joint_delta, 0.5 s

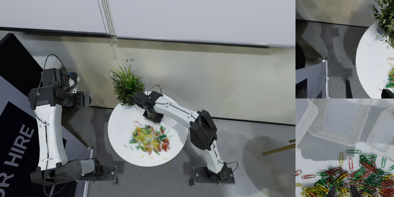R joints 52 123 108 -75 10 78, 278 -2 93, 13 -11 -99, -45 -89 4, 19. L joints 13 76 99 -85 7 10, 271 352 306, 48 -1 -88, 1 -100 2, 92. Camera -106 18 924, 53 3 -84, 2 -100 -2

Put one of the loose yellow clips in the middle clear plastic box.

R485518455558465516499
